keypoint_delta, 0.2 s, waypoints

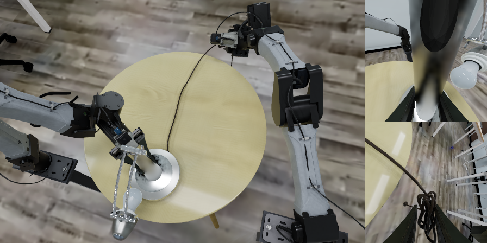R 66 752 648, -53 66 53, 11 -56 82, 34. L -179 658 177, 65 25 -71, -73 -4 -68, 39. Camera 774, -11 90 41, 99 13 0

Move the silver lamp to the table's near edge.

R491509498500485517492516471 L492484492494485497477482468
